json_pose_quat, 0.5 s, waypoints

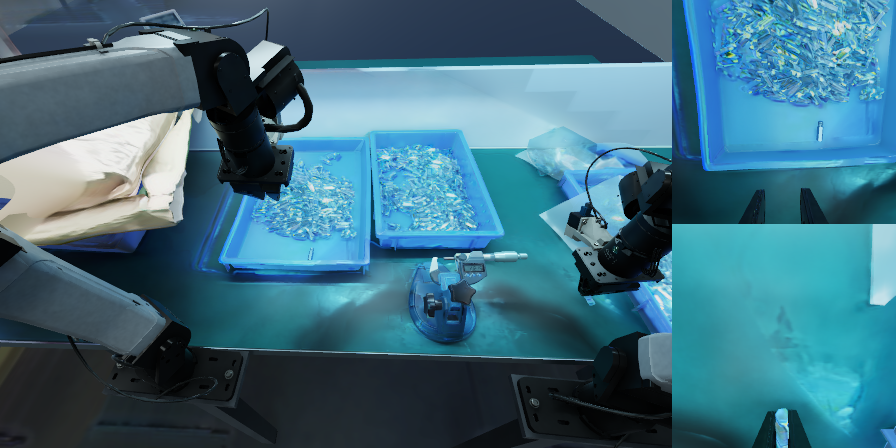R 193 -371 25, 1 -2 -100, 13 -99 2, 9. L 251 188 172, 25 1 -97, 0 -100 -1, 23. Camera -121 28 542, 64 9 -76, 9 -99 -4
{"right": {"position": [0.193, -0.371, 0.025], "rotation": [0.011, 0.998, 0.066, 0.007], "gripper": 0.009}, "left": {"position": [0.251, 0.188, 0.172], "rotation": [0.004, -0.992, 0.001, -0.126], "gripper": 0.023}}

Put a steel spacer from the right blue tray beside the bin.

{"right": {"position": [0.191, -0.367, 0.019], "rotation": [-0.001, 0.997, 0.072, -0.004], "gripper": 0.024}, "left": {"position": [0.251, 0.189, 0.172], "gripper": 0.024}}
